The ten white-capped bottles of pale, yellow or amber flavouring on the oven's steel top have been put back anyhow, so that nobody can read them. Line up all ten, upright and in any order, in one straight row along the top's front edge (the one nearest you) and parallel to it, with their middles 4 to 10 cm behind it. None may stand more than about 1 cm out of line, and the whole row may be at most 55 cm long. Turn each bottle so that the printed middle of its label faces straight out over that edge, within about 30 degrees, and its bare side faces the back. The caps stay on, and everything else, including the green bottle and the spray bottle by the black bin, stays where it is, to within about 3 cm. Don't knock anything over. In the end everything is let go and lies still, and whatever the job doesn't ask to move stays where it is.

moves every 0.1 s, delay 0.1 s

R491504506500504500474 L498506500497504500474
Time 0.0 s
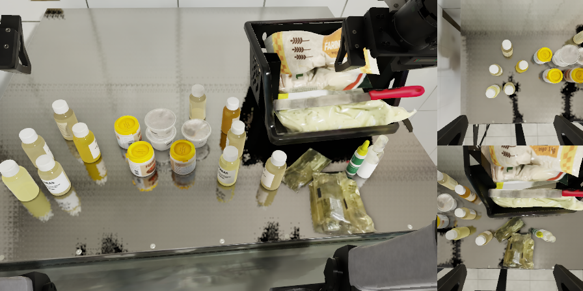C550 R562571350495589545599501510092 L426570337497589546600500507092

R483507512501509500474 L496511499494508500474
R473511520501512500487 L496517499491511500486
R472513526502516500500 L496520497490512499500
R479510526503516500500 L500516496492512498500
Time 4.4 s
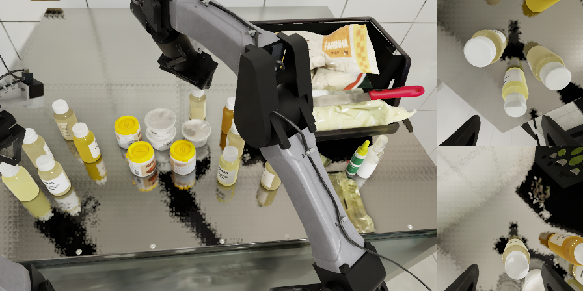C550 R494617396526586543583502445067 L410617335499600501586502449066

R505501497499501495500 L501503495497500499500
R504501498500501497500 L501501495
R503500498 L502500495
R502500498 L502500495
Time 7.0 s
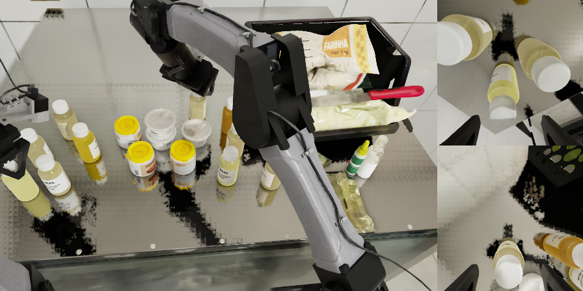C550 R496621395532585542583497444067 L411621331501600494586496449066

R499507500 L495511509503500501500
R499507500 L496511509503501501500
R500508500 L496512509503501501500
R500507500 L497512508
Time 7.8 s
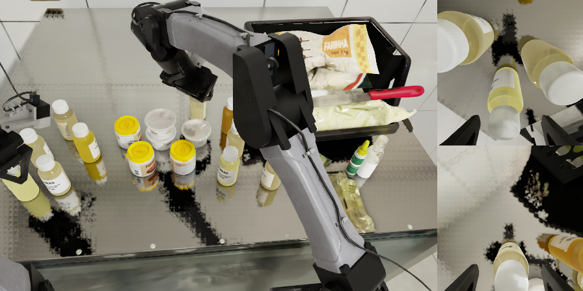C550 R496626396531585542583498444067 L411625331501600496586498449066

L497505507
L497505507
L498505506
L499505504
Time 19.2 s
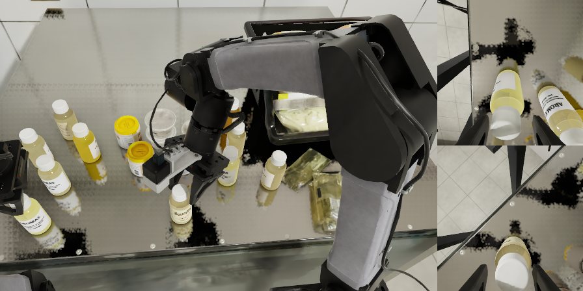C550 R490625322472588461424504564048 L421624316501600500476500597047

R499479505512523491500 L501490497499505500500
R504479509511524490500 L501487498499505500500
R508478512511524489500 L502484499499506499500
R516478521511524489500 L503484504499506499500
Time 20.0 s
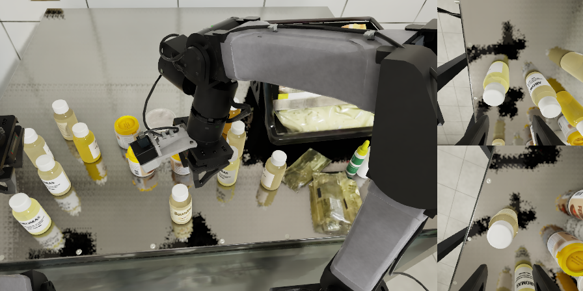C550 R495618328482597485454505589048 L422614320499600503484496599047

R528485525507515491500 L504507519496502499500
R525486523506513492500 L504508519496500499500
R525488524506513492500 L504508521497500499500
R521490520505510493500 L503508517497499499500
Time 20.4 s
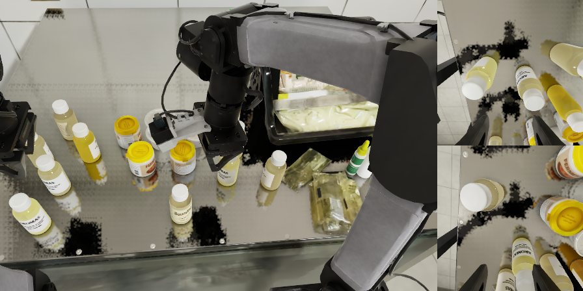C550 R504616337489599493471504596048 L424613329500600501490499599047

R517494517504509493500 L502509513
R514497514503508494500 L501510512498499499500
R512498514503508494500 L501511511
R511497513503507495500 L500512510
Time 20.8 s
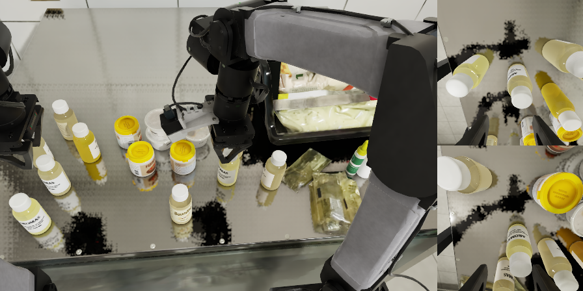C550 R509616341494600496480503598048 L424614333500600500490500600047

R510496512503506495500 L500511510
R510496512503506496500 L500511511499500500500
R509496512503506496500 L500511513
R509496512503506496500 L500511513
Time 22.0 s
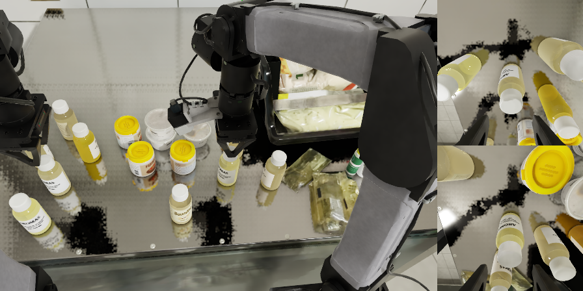C550 R512617346500600499489501599048 L425617337501600499491501600047

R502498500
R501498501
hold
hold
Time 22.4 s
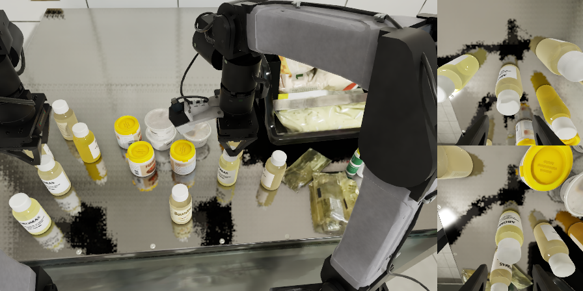C550 R513617346501600499490501599048 L425617337501600499491501600047

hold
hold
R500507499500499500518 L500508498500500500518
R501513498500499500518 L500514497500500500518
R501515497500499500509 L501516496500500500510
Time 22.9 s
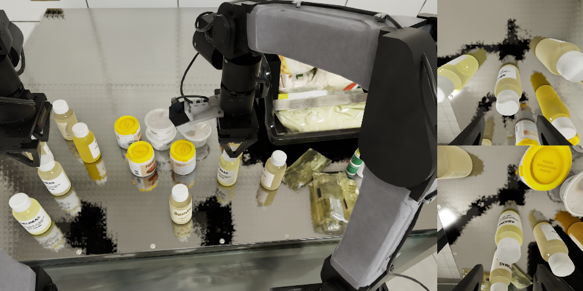C550 R513617346501600499490501599061 L425618338500600500491500600060

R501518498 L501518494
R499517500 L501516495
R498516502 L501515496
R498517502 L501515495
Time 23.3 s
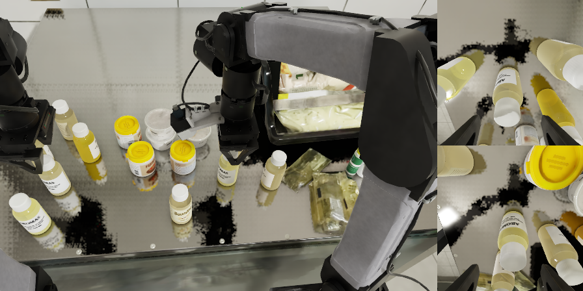C550 R514620345502600497490503599066 L425621337500600500491500600065

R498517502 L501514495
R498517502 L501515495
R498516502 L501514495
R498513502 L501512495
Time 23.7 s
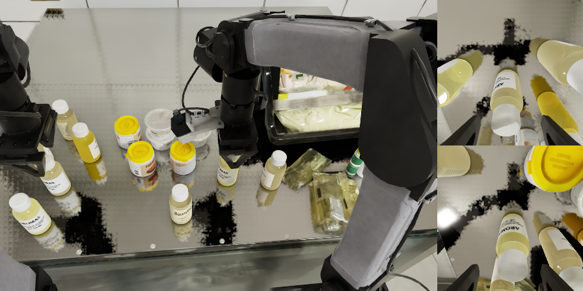C550 R514623345501600498490502599066 L425624338500600501491499600065

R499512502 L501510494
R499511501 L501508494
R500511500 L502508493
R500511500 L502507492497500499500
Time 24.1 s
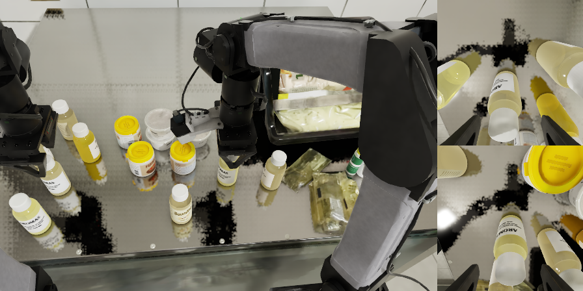C550 R513623345500600499490501599066 L424625338500600502491498600065

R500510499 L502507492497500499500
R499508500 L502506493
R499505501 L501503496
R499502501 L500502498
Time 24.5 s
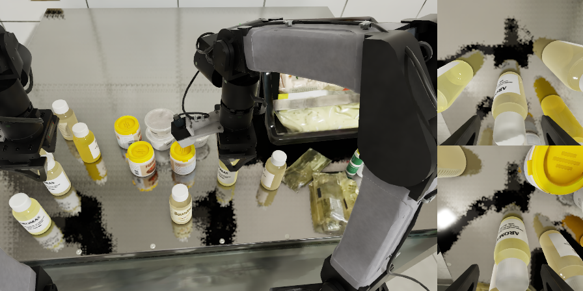C550 R513625345501600499490501599066 L425626336501600500491500600065

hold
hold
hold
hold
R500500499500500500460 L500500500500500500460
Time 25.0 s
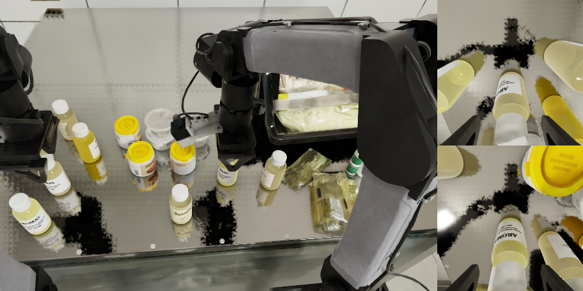C550 R513626345500600499490501599066 L425627336501600499491501600065

R500500499500500500460 L500500500500500500460
R500500499500500500472 L500500500500500500471
R500500499500500500489 L500500499500500500489
R500500500500500500490 L500500499500500500489
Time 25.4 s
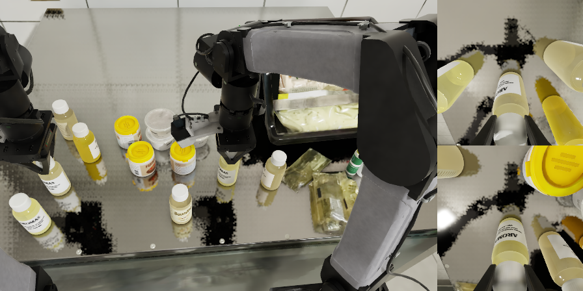C550 R513626345500600499490501599029 L425627336501600500491501600029

R500500500500500500491 L500500499500500500490
hold
R500495499500493500490 L500496499500498500490
R500491499500487500490 L501492499500496500490
R500486499500480500490 L501486499500493500490
R500481498500477500490 L502480498500490500490
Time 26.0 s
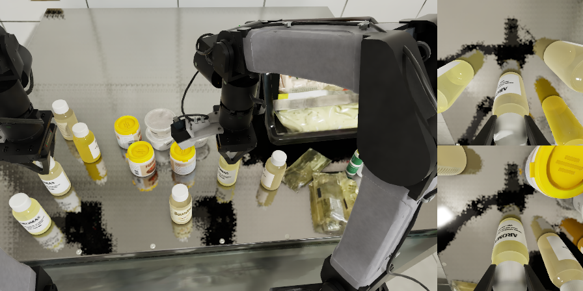C550 R513626345500600499483501599029 L425627336501600499489501599029

R498476493500474500490 L507476495500489500490
R495472489501473500490 L511472493501489500490
R490472480501473501490 L521471487502489501490
R485472471502472501490 L529471482503489501490
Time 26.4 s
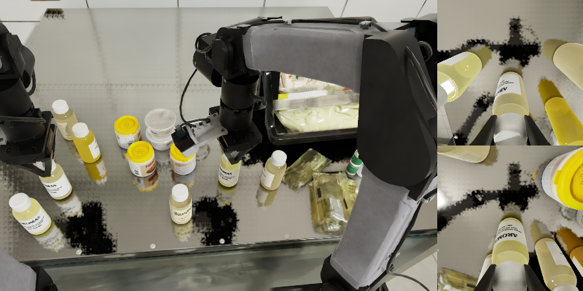C550 R513624344502600497461503592029 L427625334501600496480504598029

R479475464502472502490 L529476475503488501490
R479480462501473502490 L524485467501487500490
R488487470500482500490 L514491472499489500490
R492492473499483499490 L505493473499488500490
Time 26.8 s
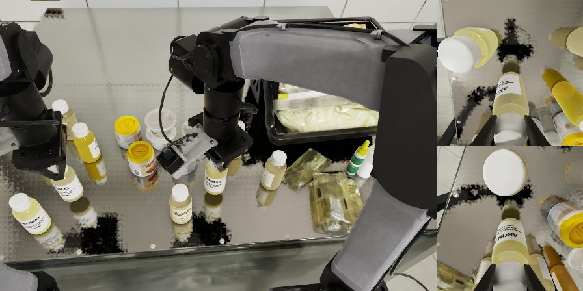C550 R506620335500600500437500578029 L435621328501600500472500596029

R494493476499483500490 L500495475500489500490
R495492479500484500490 L499495477501491500490
R495494481500482501490 L499497481501491500490
R496496485501482502490 L497500486501491500490
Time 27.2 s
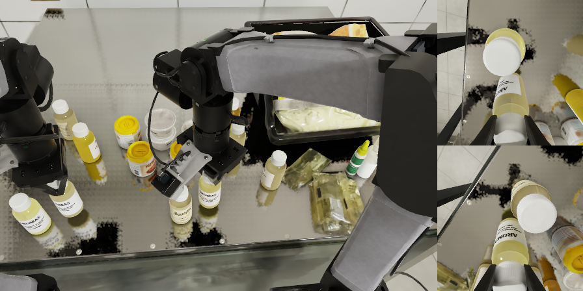C550 R503622328502600498426503567029 L436622322501600498464502593029

R497496487501483502490 L497502488501491500490
R496497491502483503490 L497501493502492500490
R496496496503483504490 L498499499504492501490
R496497497503483504490 L498499501505493501490
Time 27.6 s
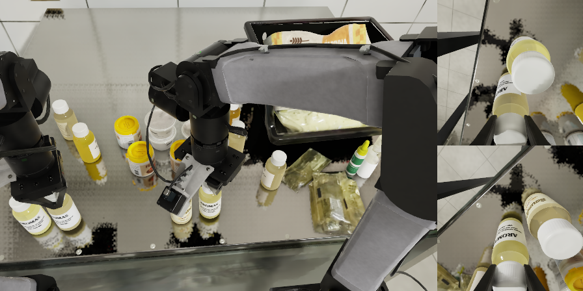C550 R503624325504600497416506554029 L436625317501600495458505590029

R496494498503487504490 L498497502505494501490
R496494498503489504490 L499497502505495501490
R497495498503490504490 L498497502505496501490
R498496498502491504490 L499497501505497501490
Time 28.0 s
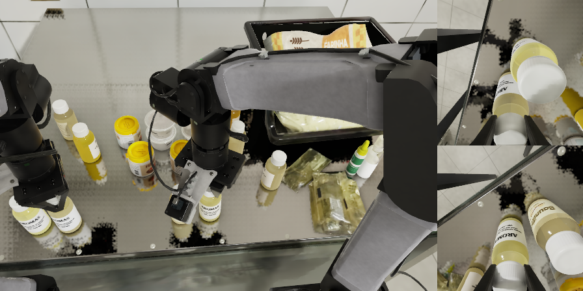C550 R504626324504600497410505544029 L436626317501600496454504589029

R497496498502493503490 L499497502504498500490
R497496498501496503490 L498497502503498500490
R497496498501497502490 L498497502503498500490
R497496498501498502490 L498497502503498501490
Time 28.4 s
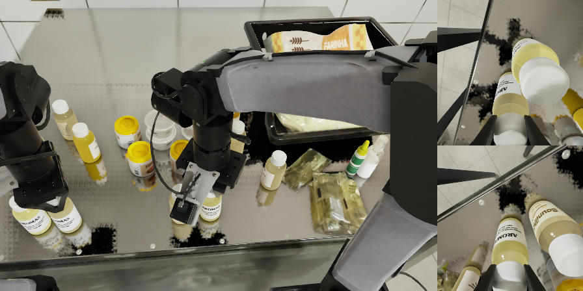C550 R504626324503600498408503539029 L436626316501600497453503588029

R497496498501498502490 L499497502503498501490
R497496498 L499497502
R497496498 L499497502
R497496499 L499497502
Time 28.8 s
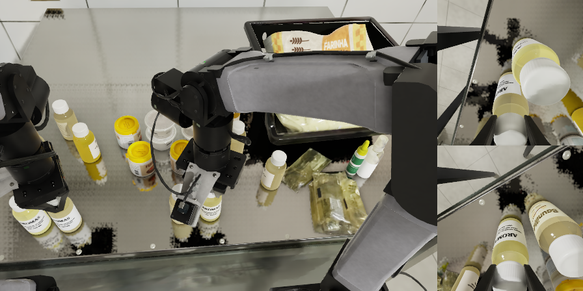C550 R504626324503600499408503538029 L436626317501600499452502588029

R497496499 L499497501
R498496500 L499497500
R499496500 L499498500
R499497500 L499498500
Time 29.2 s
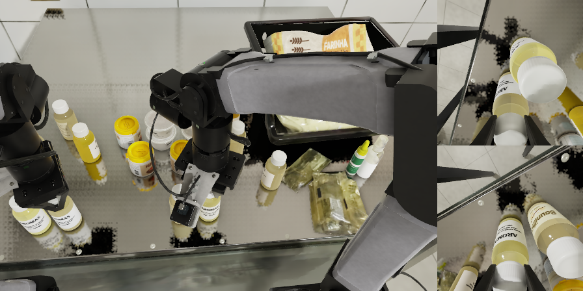C550 R503625324502600499407502537029 L436626317501600500451500587029

R499497500
hold
hold
hold
R500500500500501501521 L500500500499501500520
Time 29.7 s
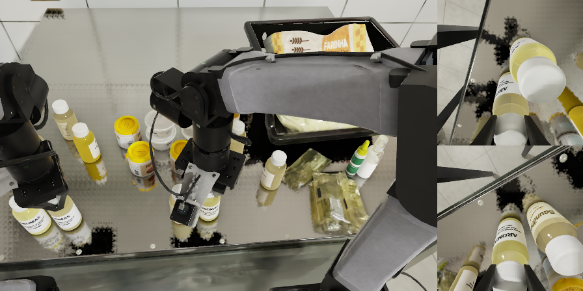C550 R503625324501600499407502537029 L436626317501600500451500587029

R500502500500501501521 L500502500499501500520
R500502500500501500514 L500502500500501500514
R500504500
R500499500499504500500 L500497500499499500500
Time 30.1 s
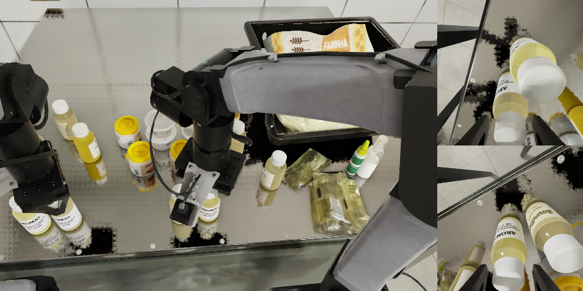C550 R503625323500600500407501537048 L436626317501600500451500587047

R501494500499507499500 L500491500499497500500
R501489501499510499500 L499485500499495500500
R502484501500512499500 L499481500500494500500
R506481506499513499500 L497477502499493500500
R510480510498514498500 L495474504498493500500
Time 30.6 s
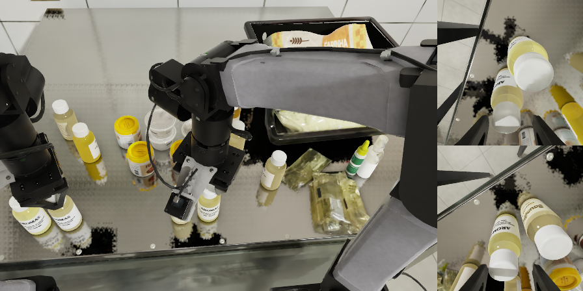C550 R502621324499600501410499543048 L435622318501600501448499585047

R515483521498513498500 L488478514498493500500
R520487531498513497500 L483485522496494499500
R521494531497511496500 L483495522494495499500
R521500532496508495500 L481499526495497499500
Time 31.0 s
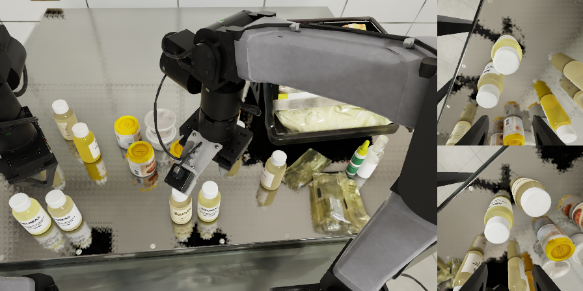C550 R504614332496600503416495554048 L431614324500600504441497580047

R520504532495506495500 L480499529496498499500
R522505536495506495500 L477499533496498499500
R516505525495504496500 L485501523496500499500
R516508525495503496500 L486505522496501499500
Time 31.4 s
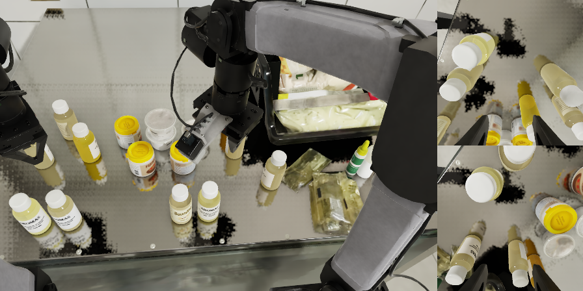C550 R509612344497600503421496561048 L424613335500600503435498576047

R517510525495503496500 L485507523496501499500
R518511530495505496500 L481507530496500499500
R517511526495504497500 L484509525497501499500
R513512520495503497500 L487510519496501499500
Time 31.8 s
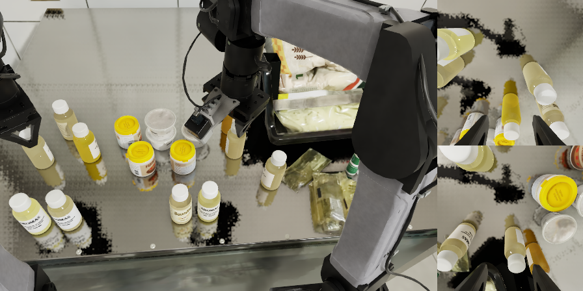C550 R513612354498600503424496565048 L418613344500600503433498574047

R511514515495503497500 L490511514496501499500
R510515513495503497500 L490511514496501499500
R510515511495503497500 L492513511496502499500
R509514510495502497500 L494512509496502499500
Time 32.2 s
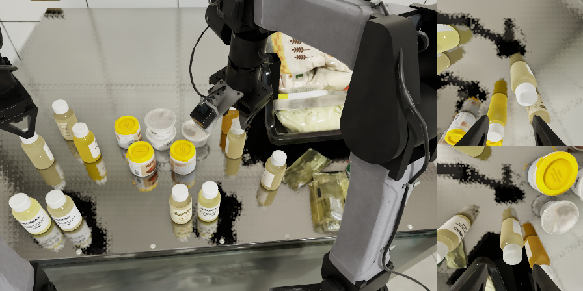C550 R515613359498600503426497567048 L415614349500600503432498573047

R508513510495502497500 L495511508497502499500
R508513509495502497500 L495511509497502499500
R509514508495503497500 L495511509497502499500
R509514507495503497500 L494511509497502499500
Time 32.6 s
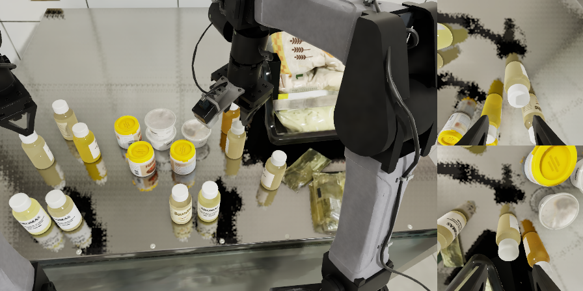C550 R516614362498600503427496568048 L413615351500600503431498573047

R508514505495502497500 L496511507497502499500
R507513503495502497500 L497510504497502499500
R506512501495501497500 L499509503497502499500
R506511501496501497500 L499509503497502499500
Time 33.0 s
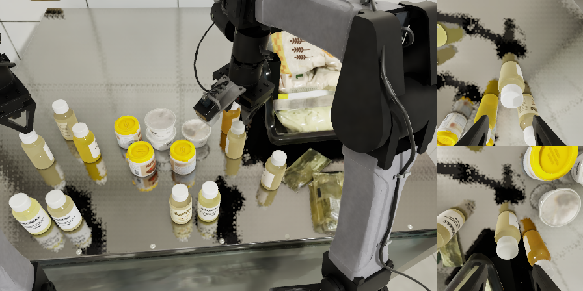C550 R516614364498600503427497569048 L412615353500600503431498572047

R506512501495501497500 L499509503497502499500
R506512501495501497500 L499510502496502499500
R506510500496501498500 L500509500496502499500
R504506499 L500505499498502499500
R503501498
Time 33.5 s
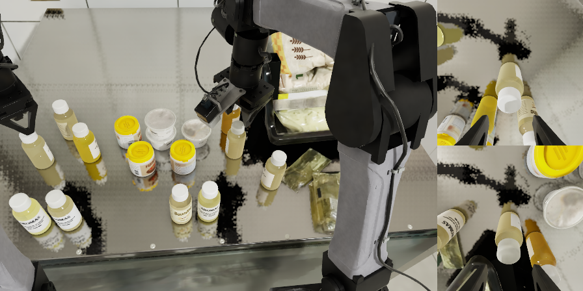C550 R517617364500600500428500569048 L411618354501600500431500573047

R501501498
hold
hold
hold
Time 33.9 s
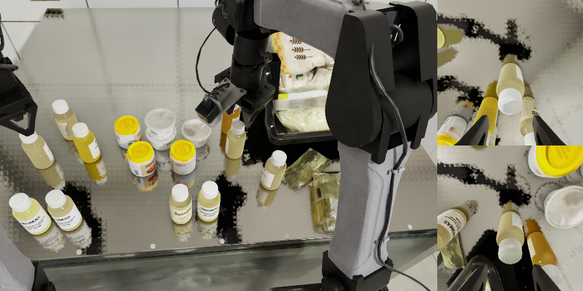C550 R518617364500600499428501569048 L411618353501600500432501574047

hold
R501508499500500499518 L500506499500500500518
R501514499500500500518 L499512498500500500518
R501515499500500500510 L499514497500500500509
R499515503 L499517497
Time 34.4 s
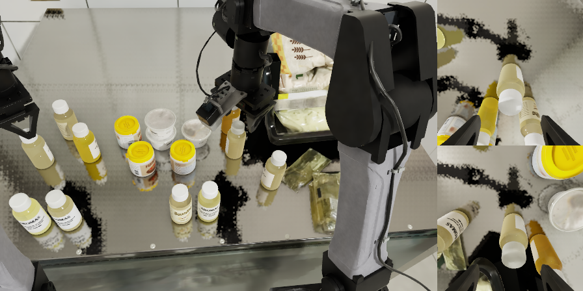C550 R519619362501600497428503569066 L411618353501600499432501574065

R497512508503500501500 L499517500
R497513508503500501500 L499516502
R497513507503500501500 L499516502
R498515506 L499516502
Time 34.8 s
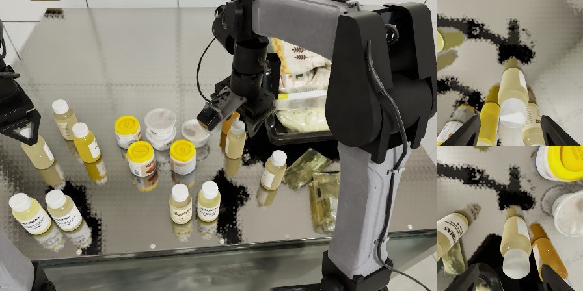C550 R519621362501600497428503569066 L411622352501600498432502574065

R498516506 L500517502
R498514507 L499516502
R498511507 L500513501
R498508507 L500511501
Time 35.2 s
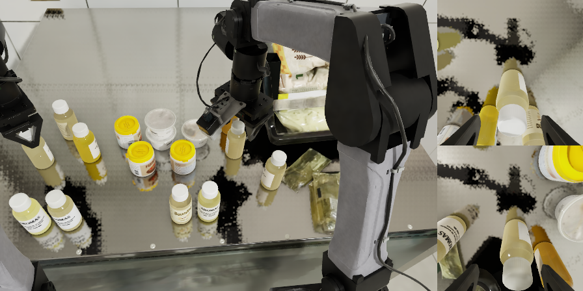C550 R519624362501600497428503569066 L411624352501600499432502574065

R498507506 L500510501
R498506505 L500510500
R499506504 L500510500
R499503504 L500508500
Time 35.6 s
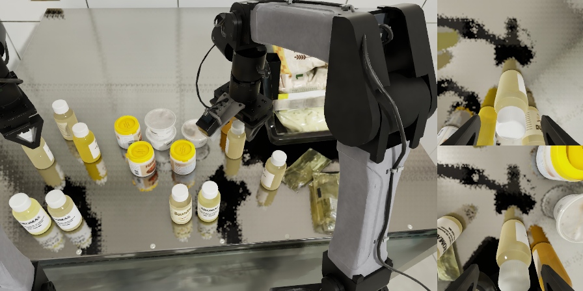C550 R518625363501600498428502569066 L411625352501600499432501574065

R500501502 L500504501
L500503501
L500502500
hold
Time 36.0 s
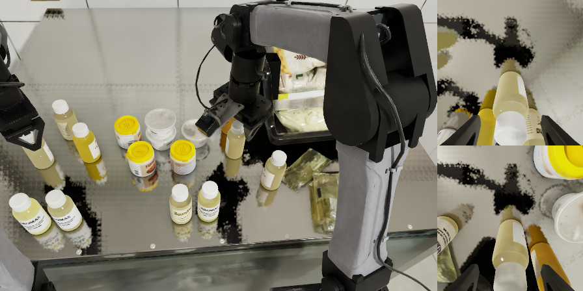C550 R518626364500600499428501569066 L411626353501600500432500574065

hold
hold
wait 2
R501500500500500500460 L501500499500500500460
R500500500500500500460 L501500499500500500460
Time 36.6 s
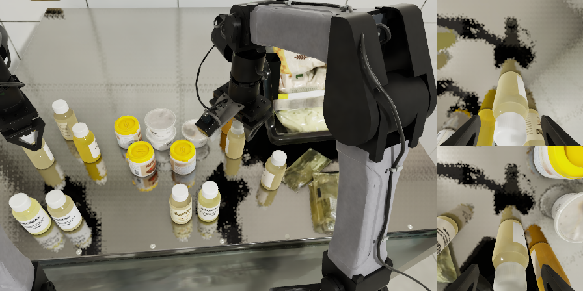C550 R518626364500600499428501569057 L411627353501600500432501574056

R500500500500500500471 L501500499500500500472
R500499500500500500489 L501499499500500500489
R500499499500500500490 L500499499500500500489
R500499499500500500491 L500499499500500500490
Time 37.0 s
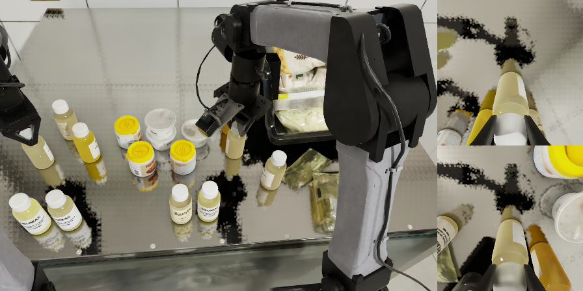C550 R518626364500600499428501569029 L411627353501600500432501574029

hold
R500497499500508500490 L501496499500507500490
R500494499500516500490 L501493499500514500490
R500493499500524500490 L501492499500521500490
R500491499500529500490 L501490499500524500490
R500489499500531500490 L501487499500526500490
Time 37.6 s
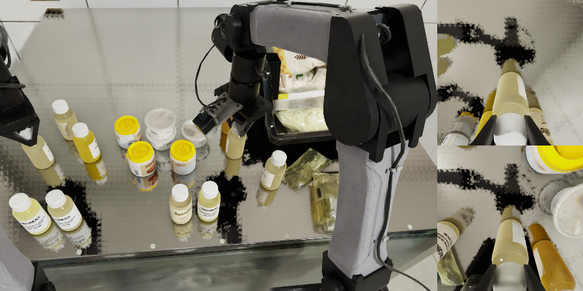C550 R518626364500600499437501577029 L411627353501600500442501581029

R500488499500532500490 L501485499500527500490
R500485499500532500490 L502481499500527500490
R499483500501532500490 L502478500501527500490
R499481499501532500490 L503476501502527500490
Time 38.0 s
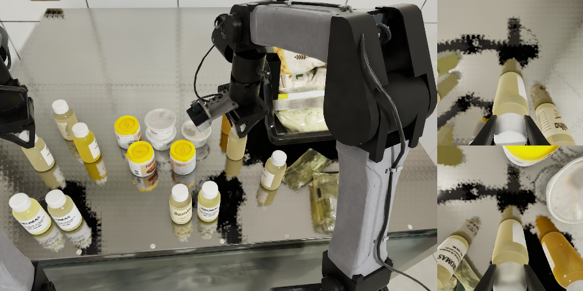C550 R518626363501600498460502592029 L411626351502600497463503593029

R498479499502532500490 L505475501503527501490
R498478497502532500490 L507475500503527501490
R497478496502532501490 L509474499504527501490
R497477495503533501490 L513473497505528501490
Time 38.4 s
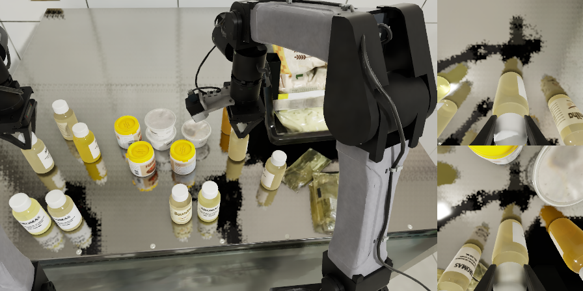C550 R519625362502600496488504599029 L412625350503600495486506599029

R496476493504533501490 L517473495505528501490
R496475490504532501490 L521476491504528501490
R495476487504532501490 L524480488503528500490
R495479481503531501490 L525483487502528500490
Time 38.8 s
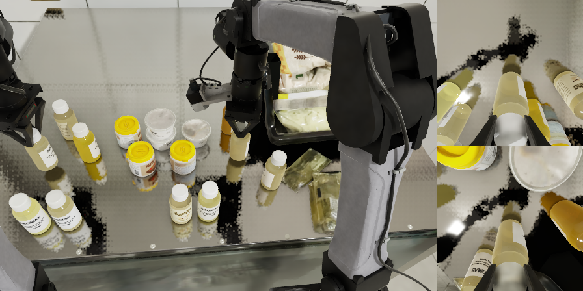C550 R519623361502600497518503598029 L416622348502600497512503599029

R495483478502531501490 L525483487503527500490
R495484476502532501490 L525483488503527500490
R494484477503532501490 L525483488503527500490
R494484477503532501490 L524484488504527500490
